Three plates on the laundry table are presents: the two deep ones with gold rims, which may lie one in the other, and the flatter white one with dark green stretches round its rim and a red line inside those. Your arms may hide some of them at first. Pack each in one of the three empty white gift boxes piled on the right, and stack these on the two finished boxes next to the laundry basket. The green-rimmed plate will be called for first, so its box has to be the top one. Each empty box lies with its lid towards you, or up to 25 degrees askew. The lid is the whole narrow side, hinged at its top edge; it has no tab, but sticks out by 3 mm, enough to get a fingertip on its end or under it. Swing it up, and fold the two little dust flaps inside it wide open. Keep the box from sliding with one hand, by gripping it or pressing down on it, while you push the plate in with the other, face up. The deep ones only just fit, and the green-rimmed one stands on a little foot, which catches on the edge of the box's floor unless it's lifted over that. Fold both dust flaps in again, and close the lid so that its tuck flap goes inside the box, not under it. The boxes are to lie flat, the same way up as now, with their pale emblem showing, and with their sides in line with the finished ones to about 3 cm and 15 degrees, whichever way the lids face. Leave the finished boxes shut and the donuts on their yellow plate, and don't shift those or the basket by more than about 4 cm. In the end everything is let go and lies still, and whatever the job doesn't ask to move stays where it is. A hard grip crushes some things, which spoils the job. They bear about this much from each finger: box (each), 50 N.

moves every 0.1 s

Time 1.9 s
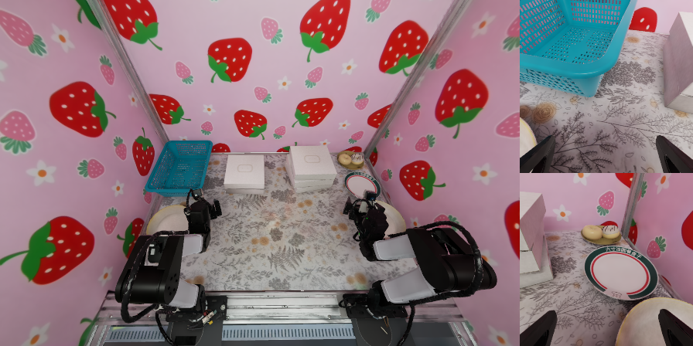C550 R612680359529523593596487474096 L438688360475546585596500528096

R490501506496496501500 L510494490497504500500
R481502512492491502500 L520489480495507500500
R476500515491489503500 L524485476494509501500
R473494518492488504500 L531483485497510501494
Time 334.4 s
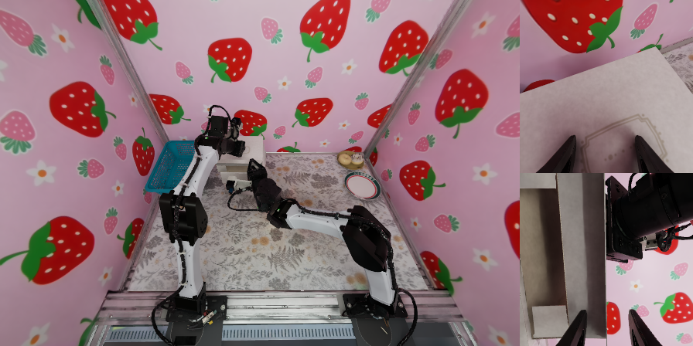C550 R494639375474496596500400496040 L477646409528566569592501461056

R498525500 L499509496496501501500
R498524501 L499509496496501501500
R498523501 L499509496496501501500
R499521501 L499509496496501501500
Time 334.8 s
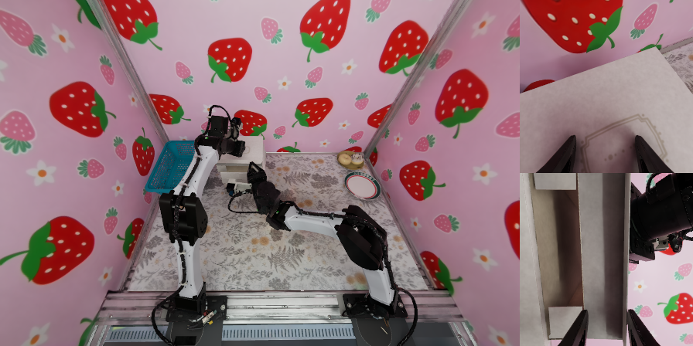C550 R493643375474496596500400496038 L477646409528566569592501461056

R499520501 L499509496496501501500
R500520499 L499509496496500501500
R500520498 L499509496496500501500
R500519498 L499509496496500501500
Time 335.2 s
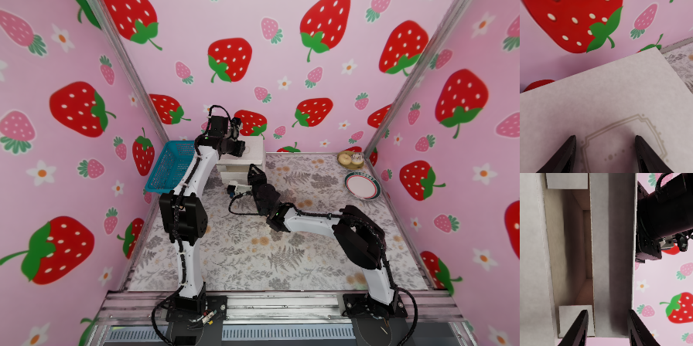C550 R494646375474496596500400496038 L477646409528567569592501461056

R500516495 L499509496496501501500
R500514493 L499509496496501501500
R501513491 L499509496496501501500
R501509490499501498500 L499509496496500501500
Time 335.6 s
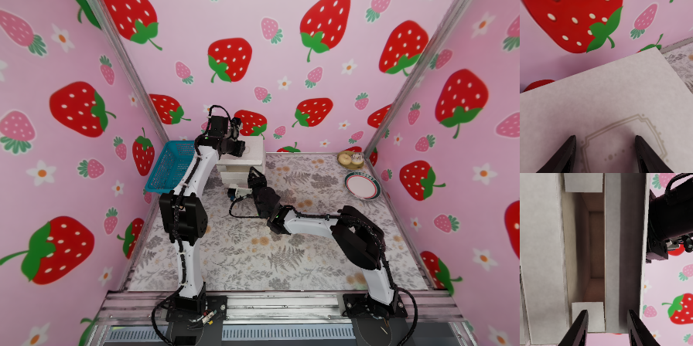C550 R494649373473497596499400497038 L477646409528567569592501461056

R503506490 L499509496496500501500
R503502493 L499509496496501501500
R504500495 L499509496496501501500
R504496498 L499509496496501501500
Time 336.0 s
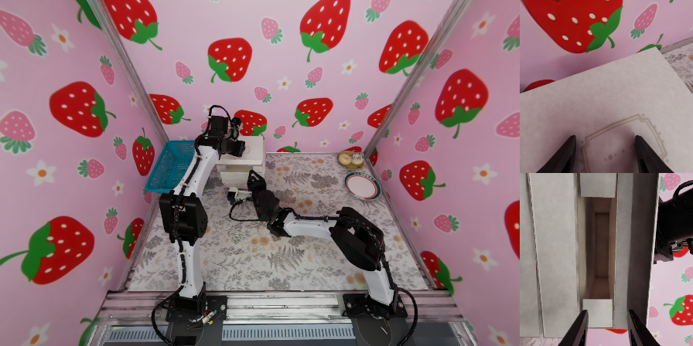C550 R493651372473499596497400498038 L477646409528567569592501461056

R504496498 L499509496496501501500
R504495498 L499509496496500501500
R504496498 L499509496496501501500
R503495498 L499509496496500501500
R502494498 L499509496496500501500
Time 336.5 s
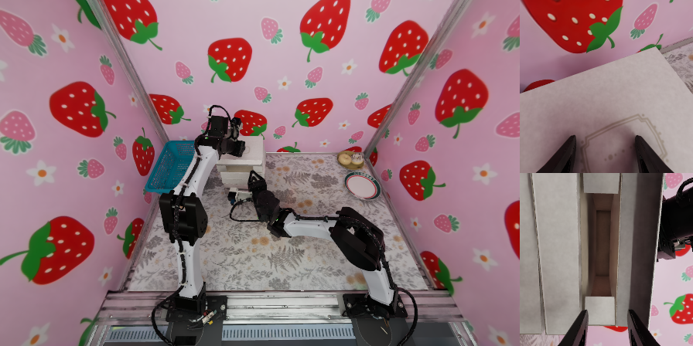C550 R494652372474499597497400498038 L477646409528567569592501461056

R501493498 L499509496496501501500
R501494499 L499509496496501501500
R501494499 L499509496496501501500
R501497500 L499509496496500501500
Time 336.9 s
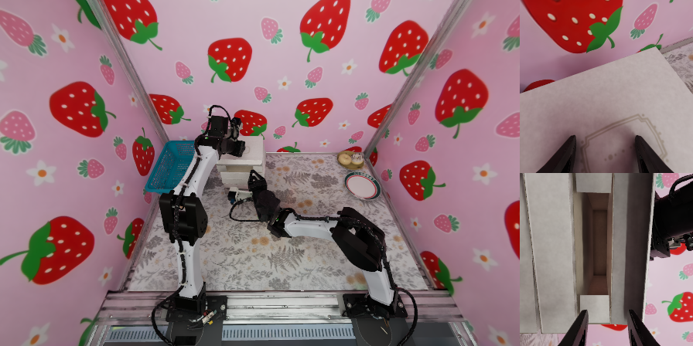C550 R494650371474498597498400497038 L477646409528567569592501461056

R500499500 L499509496496501501500
L499509496496501501500
R500502500 L499509496496501501500
R500502500 L499509496496501501500
L499509496496500501500
L499509496496500501500
L499509496496500501500
R499501500500499500521 L499509496496501501500
